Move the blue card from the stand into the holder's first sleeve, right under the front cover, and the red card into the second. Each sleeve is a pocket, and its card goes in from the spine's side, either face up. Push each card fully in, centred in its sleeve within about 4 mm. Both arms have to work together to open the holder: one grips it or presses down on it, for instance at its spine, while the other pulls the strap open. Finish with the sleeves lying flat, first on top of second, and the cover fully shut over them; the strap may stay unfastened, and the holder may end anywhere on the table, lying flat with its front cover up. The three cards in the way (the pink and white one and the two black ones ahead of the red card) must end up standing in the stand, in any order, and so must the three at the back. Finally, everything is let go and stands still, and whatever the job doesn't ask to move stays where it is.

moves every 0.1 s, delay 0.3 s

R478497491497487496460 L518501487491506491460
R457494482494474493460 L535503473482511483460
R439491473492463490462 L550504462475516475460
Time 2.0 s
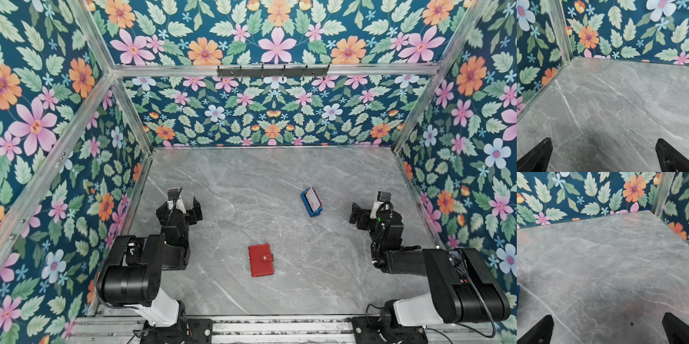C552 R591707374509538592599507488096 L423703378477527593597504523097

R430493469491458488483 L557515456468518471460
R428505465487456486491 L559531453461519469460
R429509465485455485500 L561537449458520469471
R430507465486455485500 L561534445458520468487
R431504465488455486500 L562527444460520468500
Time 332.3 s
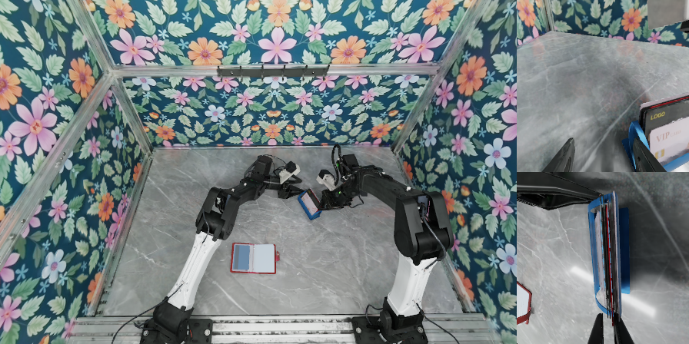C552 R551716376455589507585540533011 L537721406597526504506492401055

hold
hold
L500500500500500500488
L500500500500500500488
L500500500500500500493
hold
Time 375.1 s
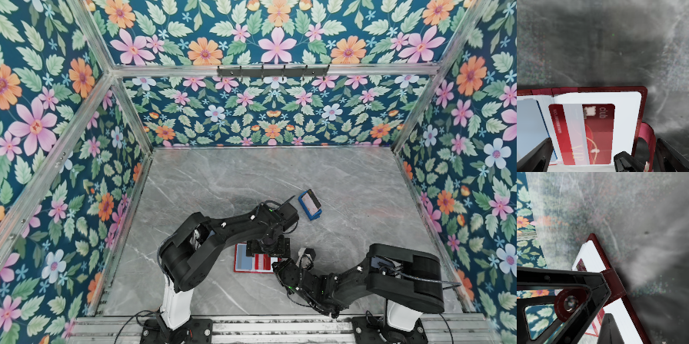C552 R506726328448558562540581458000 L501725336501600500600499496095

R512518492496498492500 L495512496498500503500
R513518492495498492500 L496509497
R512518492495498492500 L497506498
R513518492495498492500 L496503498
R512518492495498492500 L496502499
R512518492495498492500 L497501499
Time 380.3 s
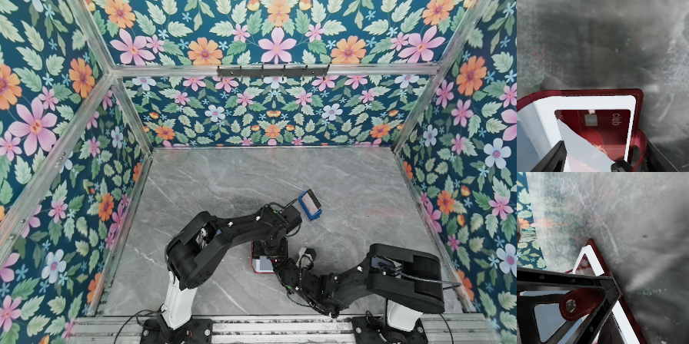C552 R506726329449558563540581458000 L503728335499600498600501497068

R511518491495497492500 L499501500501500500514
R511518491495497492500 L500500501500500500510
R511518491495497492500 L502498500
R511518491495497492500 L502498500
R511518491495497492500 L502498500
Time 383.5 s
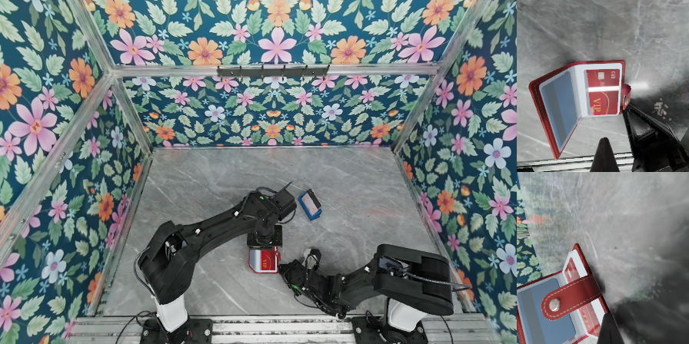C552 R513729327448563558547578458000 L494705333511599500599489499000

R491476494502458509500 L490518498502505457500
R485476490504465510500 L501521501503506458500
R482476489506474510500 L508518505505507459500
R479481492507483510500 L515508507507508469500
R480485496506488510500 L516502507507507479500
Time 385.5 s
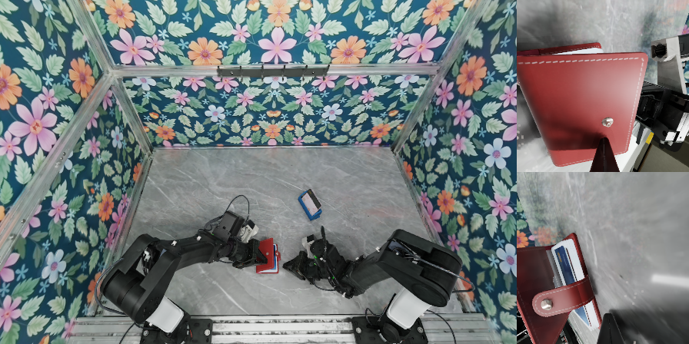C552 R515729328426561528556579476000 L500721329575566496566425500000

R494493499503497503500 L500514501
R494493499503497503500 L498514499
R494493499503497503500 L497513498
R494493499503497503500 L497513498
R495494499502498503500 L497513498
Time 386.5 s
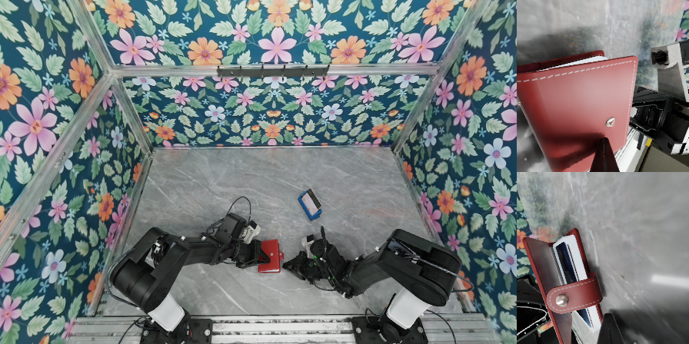C552 R515729328425561527556580477000 L502722331578563498563422498000

R497494501 L496513497498499503500
R498494502 L496513497498499503500
R498495502 L496513497498499504500
R498495502 L496513497498499504500
R498495502 L496513497498499504500
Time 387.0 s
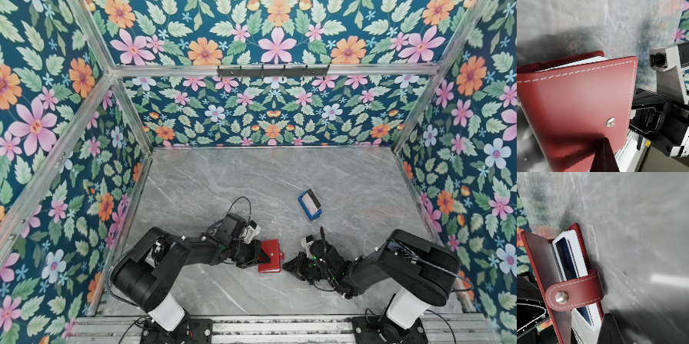C552 R515729327425560527556580478000 L503722331578562498562422498000

R498495503 L496513497498499504500
R498495503 L495513497498499504500
R498495503 L495513497498498504500
R498495502 L496513497498499504500
R503490503501500502534 L496511497498499503500
R509485503501500501534 L497509498
R509486504513488499522 L498507498499499502500
R510497503523478493500 L499505499499500501500
R505502504533468491500 L499504499
R501501503539462490500 L500503500500500500500
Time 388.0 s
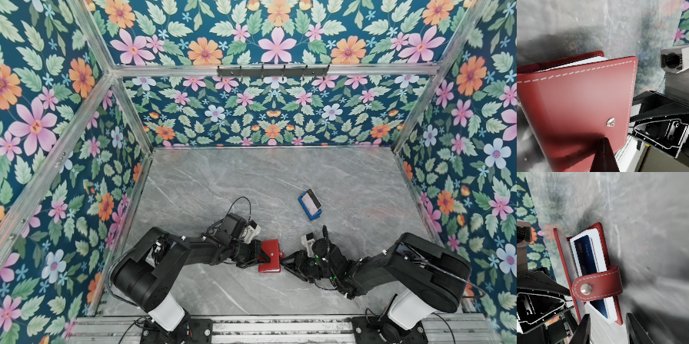C552 R515723328422556529554583484032 L503722331578562498562422498000

R498499504542459491500 L499504500
R494495506545457492500 L499504500
R493494507546456493500 L499504500
R494495506546456493500 L499504500
R496497504545456492500 L499504500
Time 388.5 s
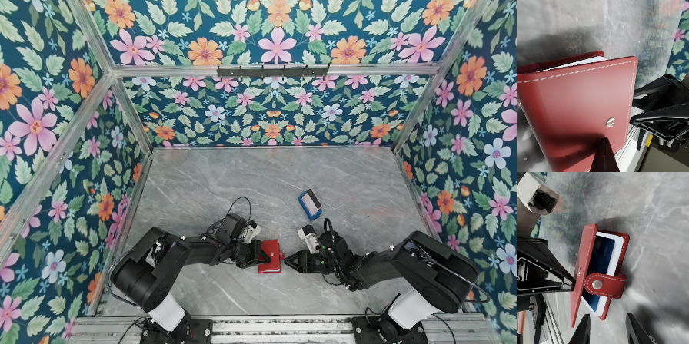C552 R517723331418554520557571541032 L503722331578562498562422498000

R497498503544457492500 L499504500
R498499502543457491500 L499504500
R499501502543457491500 L499504500
R500504499529468493500 L499504500
R502507496516479496500 L499504499
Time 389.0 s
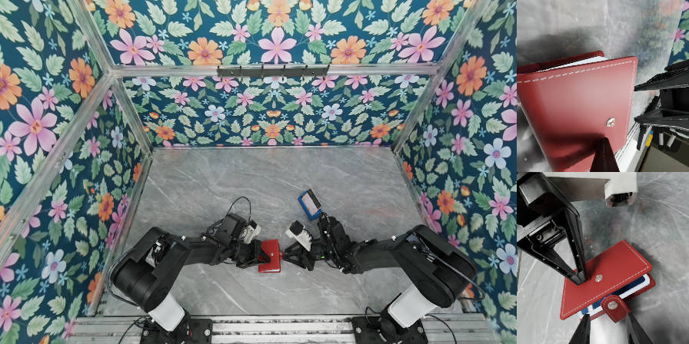C552 R515719335416553509526526593032 L503722331578562498562422498000

R503508494505489497500 L499504499
R502506496500494499500 L499503499
R501503499498497500500 L498503499
R500502500497498501500 L498503499
L498503498
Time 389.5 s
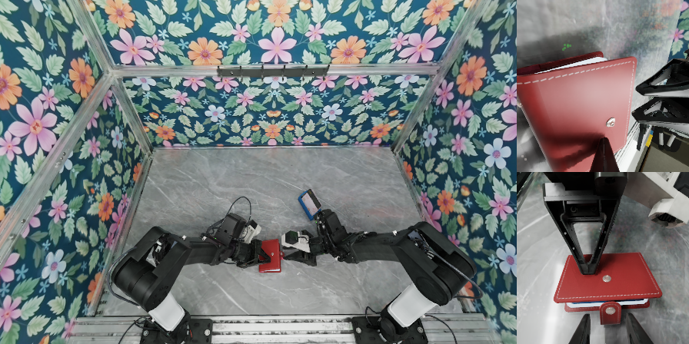C552 R515719335418557502501498600032 L503722331579562499561421497000

L499503498
L499503498
L499503498
L498503498
L498503498
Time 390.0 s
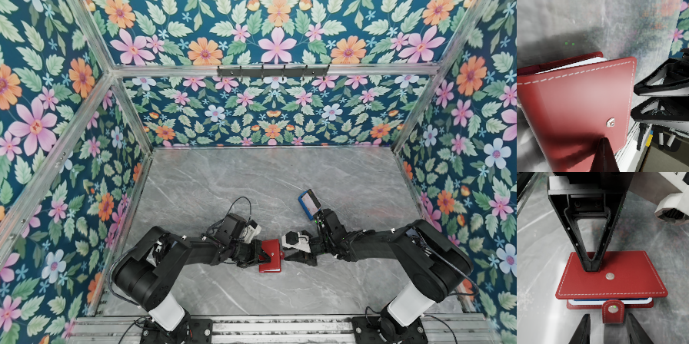C552 R515720335418557499499500600032 L503722331579561499561421497000

L498503498
R500502502500501499500 L498503498
R500505504499501498500 L499503498
R499507504 L499503498
R497508504 L498503498
R495509502 L498503499
R491508502 L498503498
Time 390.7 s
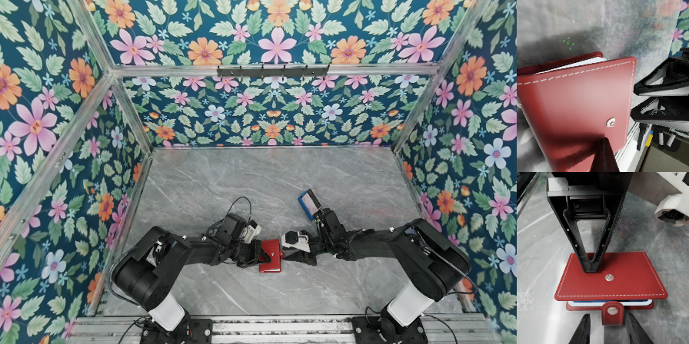C552 R515721335418557498499502600032 L503722331579561499561421497000

R492505503 L499503498
R493501503503502500500 L499503498
R495499504503502500495 L498503498
R497499504503502499495 L498503498
R498500503502502499494 L498503498
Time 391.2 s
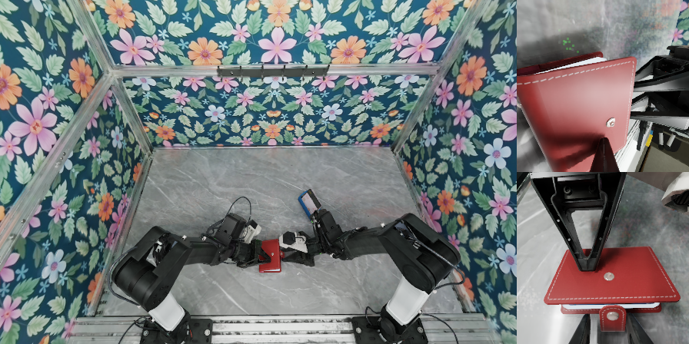C552 R514724335418558497499504600032 L503722331579561499561421497000

R498500502502501499494 L498503499
R498500502502501499494 L498503498
R499500501502501500494 L499503498
R499499501501501500494 L499503498
R500499502501501500494 L499503498
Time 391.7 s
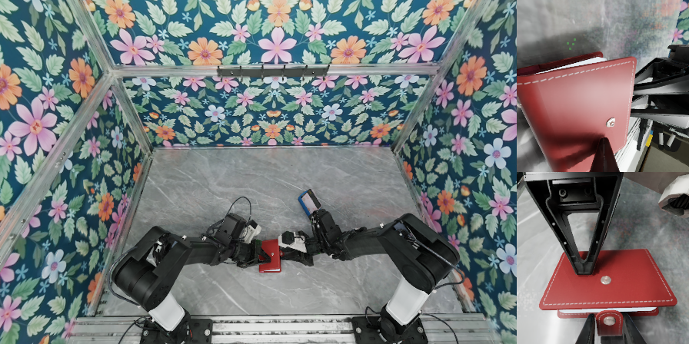C552 R513724336419558498500503600023 L503722331579561499561421497000

R500499502501501500495 L498503498
R500499502501501500495 L498503498
R502499502501501500507 L498503498
R504499502 L498503498
R506499502 L498503498
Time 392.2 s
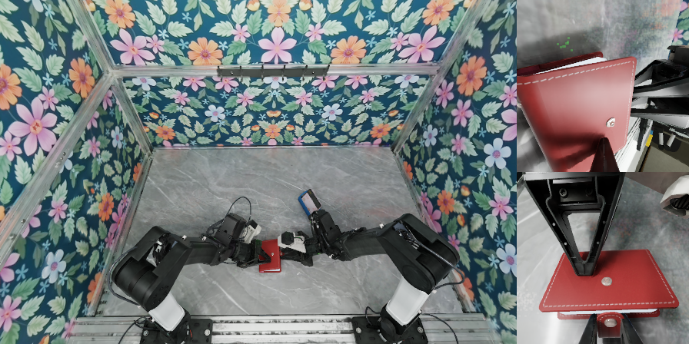C552 R513724336419558498500502600021 L503722331579561499561421497000

R509500501 L498503498
R509500500 L499503498
R511501500 L498503498
R514502500 L498503498
R513502500 L498502498
R511503498 L501497499
R510503498 L501496499
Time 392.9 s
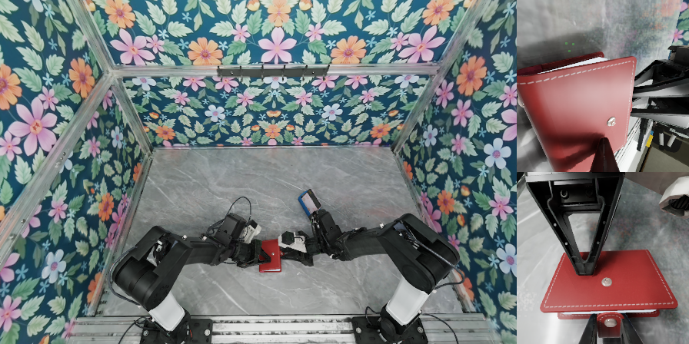C552 R514724336418558499500502600021 L502724331578563499563422498000

R510503498 L501496500
R509503498 L501496500
R509503497 L501497500
R508503497 L501496500
R506503497 L502496501
R503503497 L503495502
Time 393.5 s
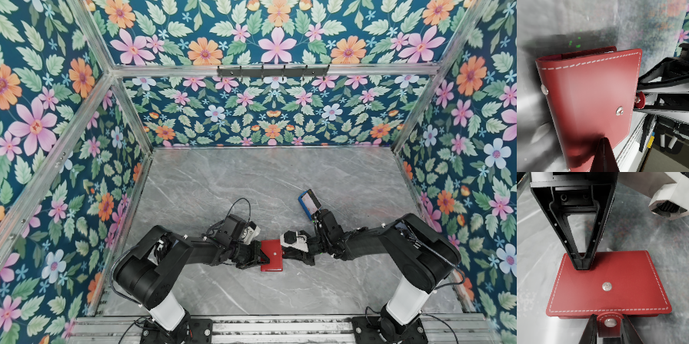C552 R515724336418557499500502600021 L502724330577563498563423499000

R501503498 L503495503
R501503498 L503495503
R501503498 L503496503
R501503498 L503496503
R501503498 L503497503
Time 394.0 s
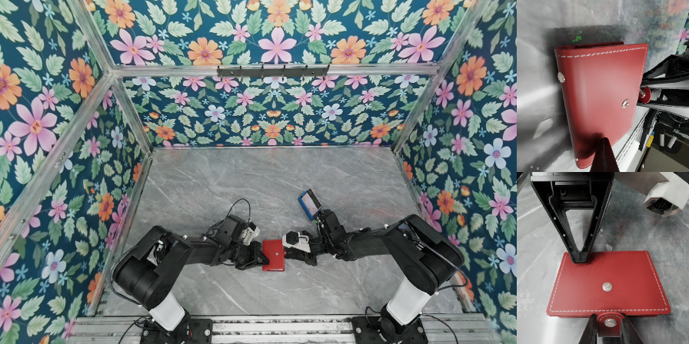C552 R516724336418557500500500600021 L502724330577564498564423499000

R501502498 L502497503
R500502498 L502497502
R500502498 L502498502
R500502499 L501498501
R501502499
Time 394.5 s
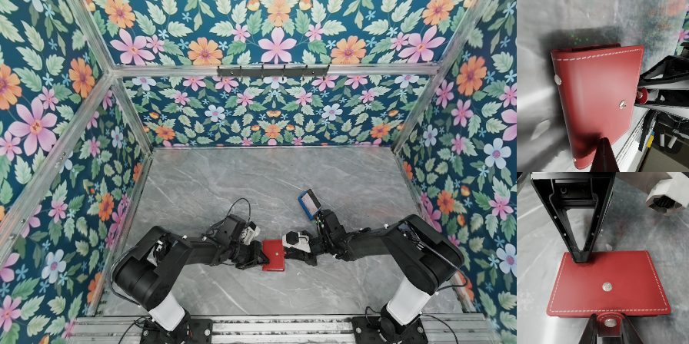C552 R516724336418557500500500600021 L502724330577563498563423499000

R500502499
R500502499
R500502499
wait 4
L505500499499500502500
L509500499
L512501498498500503500
L507504498497499504500
L503509499496497505500
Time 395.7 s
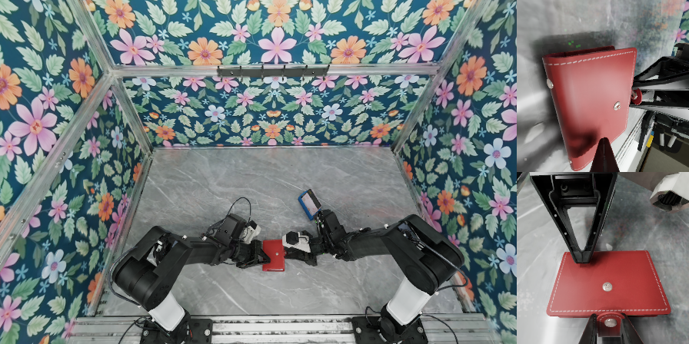C552 R516724336418557500500501600021 L504722331578562498562422496000

L501513499495497506500
L500514498495497505500
L500517499496497505500
L498518499496497505500
L498517499497497504500
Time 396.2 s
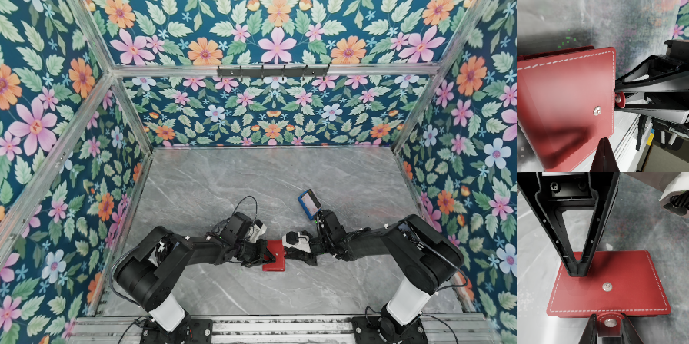C552 R516724336418558500500501600021 L507721331578562497562422495000

L498514500498497503500
L498511500498497503500
L498511499498498503500
L497512498497498504500
L497512498497498504500
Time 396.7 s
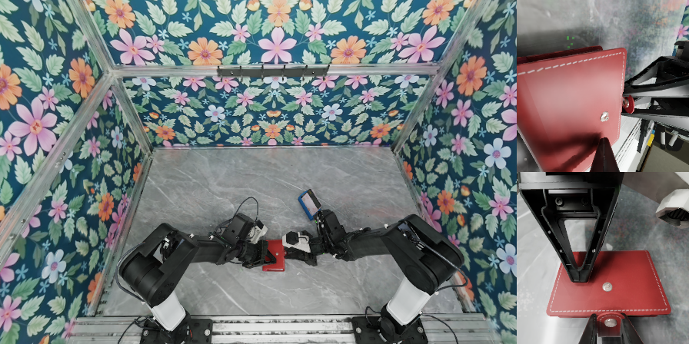C552 R516724336418558500500501600021 L508723331578563497563422496000

L497510498497498503500
L497508498498498503500
L497508498498499503500
L497508497499499503500
L497508497499499503500
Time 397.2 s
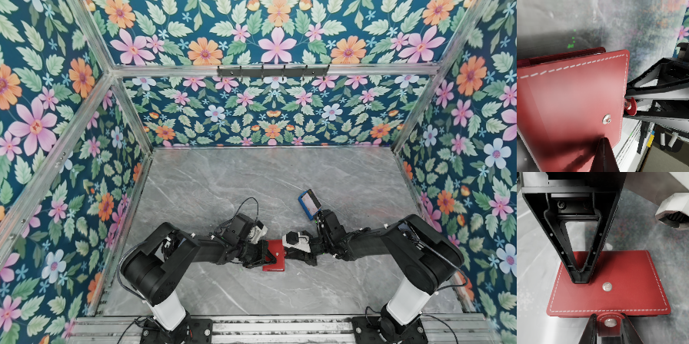C552 R516724336418558500500501600021 L508724331577563497563422498000

L496508497499499503500
L494509497499499503500
R501500500500500503500 L493510497499499503500
R502500499500500505500 L492510497498499503500
R502500499500500508500 L492510497498499503500
R503500499500500509500 L493508497498500503500
R503499498500500510500 L494504497
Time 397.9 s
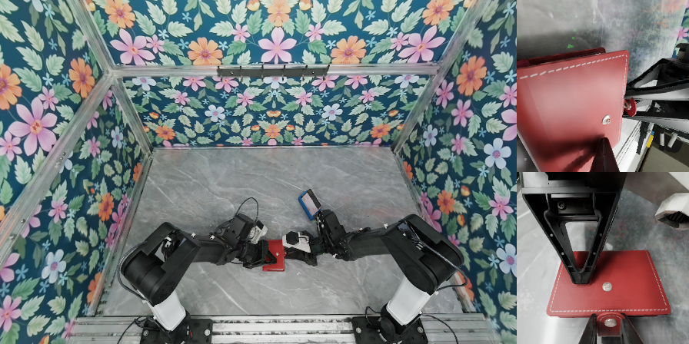C552 R517724336418557500500501600021 L508724331577564498564423498000

R503499498500500510500 L494504497
R504499498500500510500 L495504497
R504499498499500510500 L495504497
R504499498499501507500 L495504497
R503499498499501504500 L495504497
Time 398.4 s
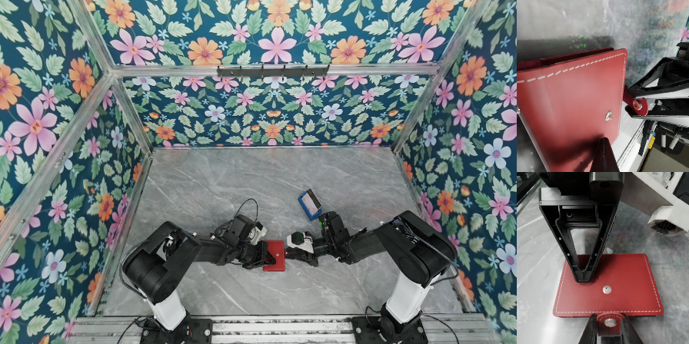C552 R517724336411546499499500600021 L507725331577564497564423498000

R503499498 L496503498
R503500498 L496504498
R503500499 L496504498
R503500499 L497503498
R502500499 L498503498
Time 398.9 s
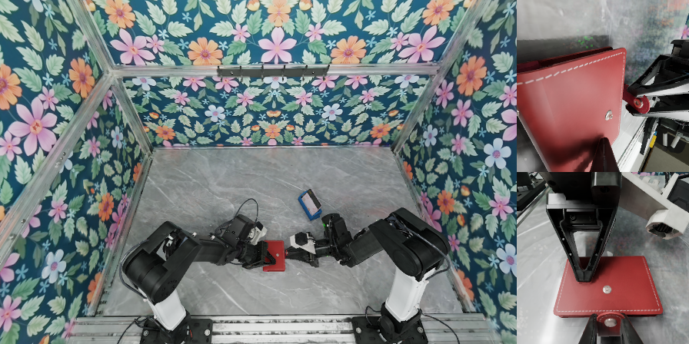C552 R518724336409542499499500600021 L507725331577564497564423497000

L498503498
L498503498
L498503498
L498503498
L498502498
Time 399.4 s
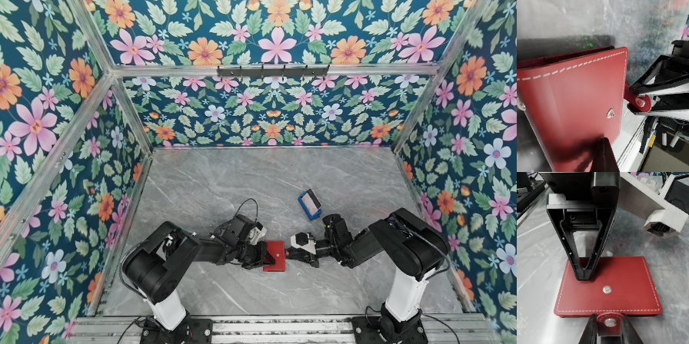C552 R518724336409541500500500600021 L507725330577564496564423497000

L498503498
L498503498
R501500499500500500515 L498502498
R501500499500500500515 L498502498
R499498501501500501510 L498502498
R494490506505498504500 L498502499
R493489506505498504500 L499502499
R493489506505498504500 L499502499
R500485505505498504500 L499502499
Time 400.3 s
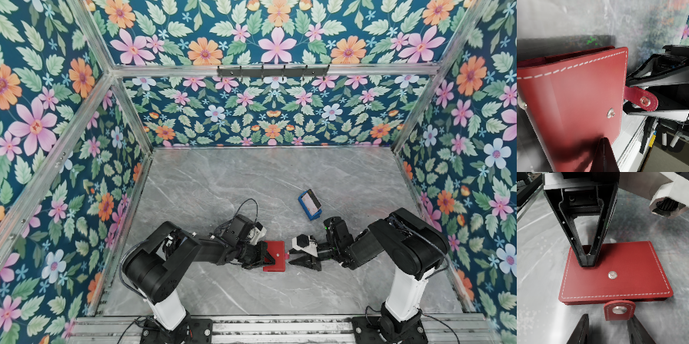C552 R520727334411545499502506600035 L507725330577564496564423497000

R508483504504499504500 L499502499
R514474502503498503500 L497493499
R518465499502498502500 L496485499
R519462497500500500464 L487472499
R519463497497502498464 L482459503
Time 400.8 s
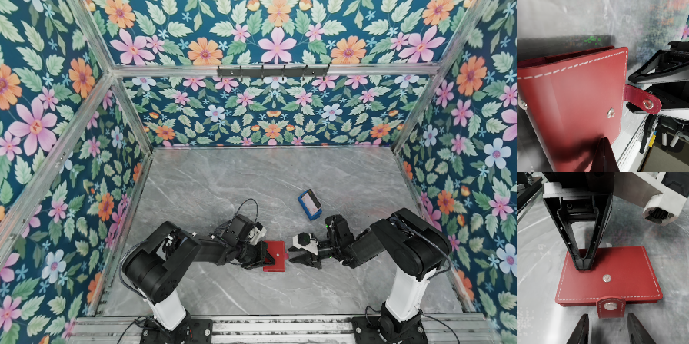C552 R522722337409542502503502600035 L506725330576565496565424498000

R523478502491512492485 L480446507504501495500
R527491506486521486500 L483438510507503492500
R530503511483529482500 L490439510508505491500
R533508516481534479500 L494444508507507490500
R536509521481537478500 L502457506507507490500
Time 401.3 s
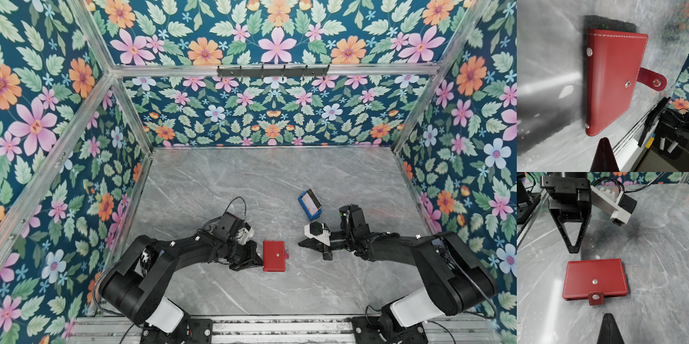C552 R529710339411545510511501599000 L494718328570571496571430508000

R538508523482538478500 L508466507507507490500
R539507523483539478500 L513472508509506489500
R540507521484539477500 L516471513511505489500
R541506521484540477500 L517470517512504488500
R540505519485539477500 L517470517512504488500
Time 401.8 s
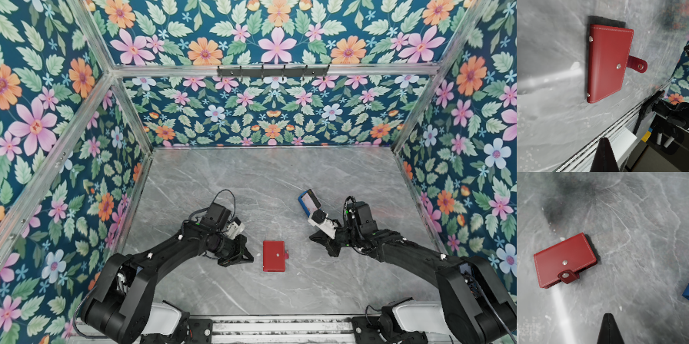C552 R540711347433568530551512585000 L488711326569572492573432509000

R541506518485540477500 L516473516511504489500
R542509516484540477500 L512480513509503491500
R533507508488529482500 L508489508506502494500
R523504502493519488500 L504495505503501497500
R515502496496510493500 L502498503
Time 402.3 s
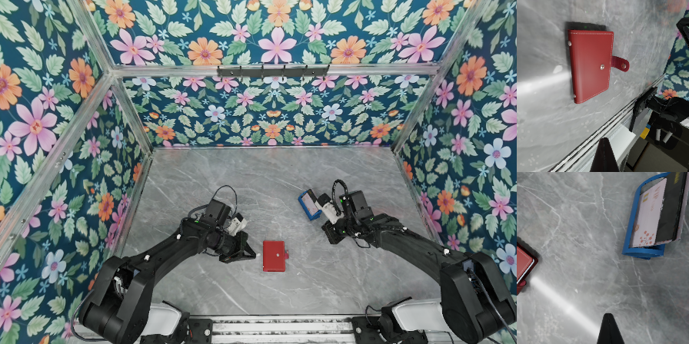C552 R551712356470587538585507552000 L492705329574567495567426502000

R509500497498505495500
R505498499500503497500
R503497501501502497500
R502497501
R501497502
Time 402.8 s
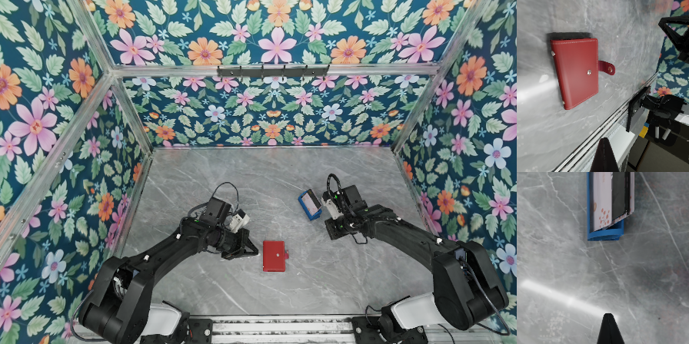C552 R557714356483592535592502539000 L493704330576565496565424499000

R500497501
R500498501
hold
hold
hold
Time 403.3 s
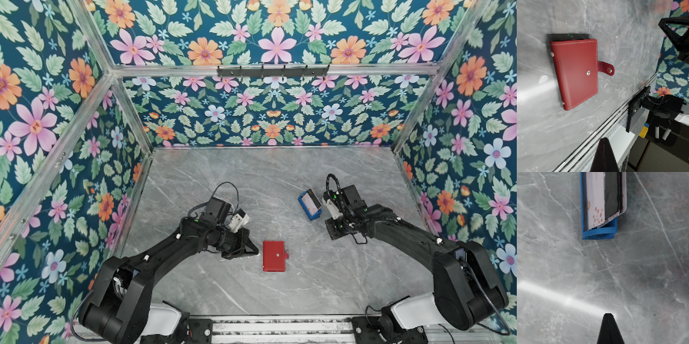C552 R557714356486592536593500538000 L493704331576565496565424498000

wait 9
R487503508498500500500
R475506516
R468508521496500499500
R468514523495501498500
R470515524494503497500
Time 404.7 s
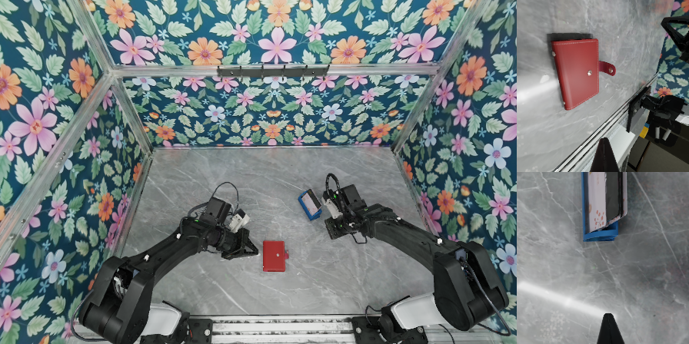C552 R552713359484592536592501540000 L493704330576565496565424499000

R475515520494503497500
R478518522495503497500
R482522524495503497500
R489520518496503497500
R492523521496502497500
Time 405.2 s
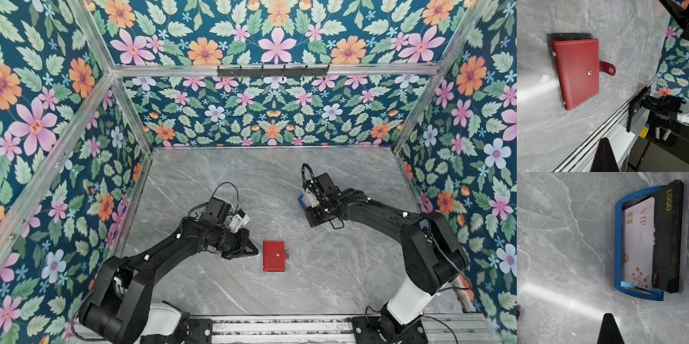C552 R540715369484593533592502540000 L493704330576565496565424499000

R495523522497502497500
R496520521497501498500
R501520518497501497500
R505518516497501498500
R508515515498501498500
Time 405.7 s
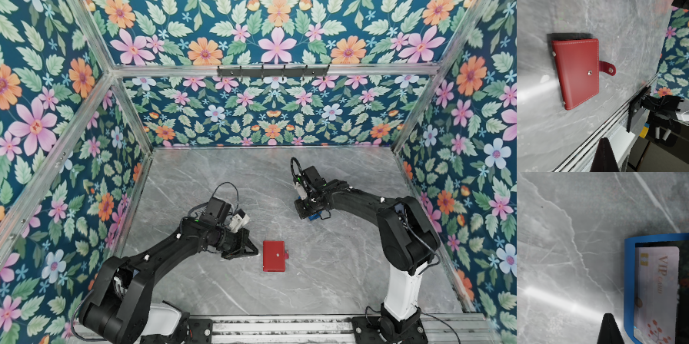C552 R534721379485594531592502539000 L493704330576565496565424499000

R510515510497500498500
R510514505497500498500
R508512505497499498500
R507512504497499498500
R507512504497499498500
